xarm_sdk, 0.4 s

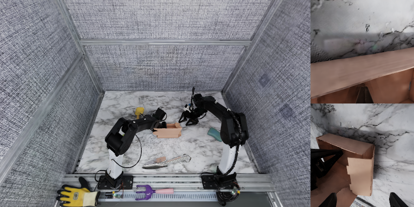R 349 -129 90, -13 58 -80, 0 -81 -59, 67. L 330 10 16, 19 -41 -89, 0 -91 42, 0. Camera -124 72 881, 64 0 -77, 0 -100 0
right.set_servo_cartesian([348.8, -129.2, 89.9, -143.8, 6.0, 4.1])
right.set_gripper_position(613)
left.set_servo_cartesian([329.5, 9.7, 16.1, 155.0, -10.2, 4.7])
left.set_gripper_position(0)

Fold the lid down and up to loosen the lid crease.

right.set_servo_cartesian([350.2, -129.4, 85.6, -144.4, 5.9, 4.5])
right.set_gripper_position(601)
left.set_servo_cartesian([329.6, 9.7, 16.2, 155.0, -10.2, 4.7])
